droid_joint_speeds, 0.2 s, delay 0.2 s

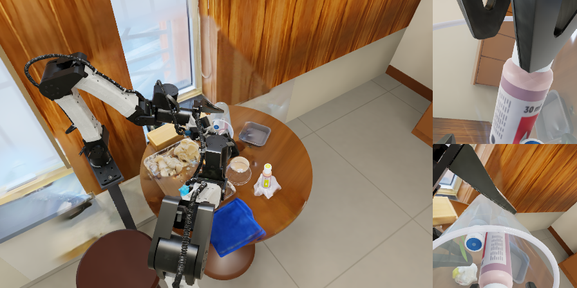R joints 45 94 48 32 -5 -31, 334 44 209, 62 75 -22, 74 -47 49, 33. L joints -25 80 30 38 9 73, 364 113 187, 81 -55 -22, -35 -16 -92, 76. Camera -37 -503 944, 35 54 -76, 84 -54 0

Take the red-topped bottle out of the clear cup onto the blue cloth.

[0.01, 0.00, 0.01, 0.01, 0.00, 0.00, 0.66, 0.00, 0.00, 0.00, 0.00, 0.00, 0.00, 0.30]
